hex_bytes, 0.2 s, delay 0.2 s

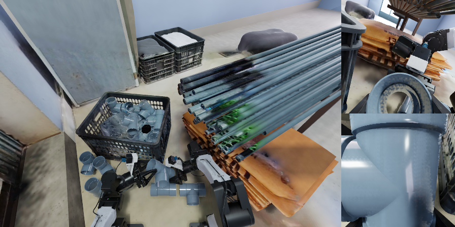R -38 749 273, -89 42 -15, -10 14 99, 75. L -107 663 277, 88 -1 47, 43 -40 -81, 67. Camera 888, -2 73 68, 100 3 0

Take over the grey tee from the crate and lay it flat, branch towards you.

8008008008008008006CF800800800800800800625
